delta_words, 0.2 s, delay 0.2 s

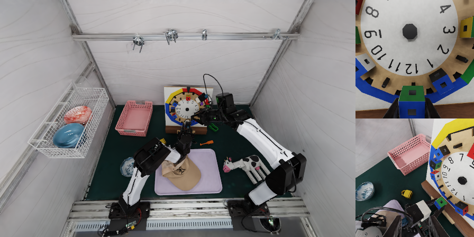R 91 575 499, -76 50 42, 58 22 79, 35. L 57 749 567, 8 4 100, 99 6 -8, 25. Camera 881, 0 77 64, 100 0 0

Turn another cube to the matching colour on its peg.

R down 1 tipaway 0 open 1 L left 1 down 10 away 3 tipnear 2 ccw 2 tipright 2 close 10
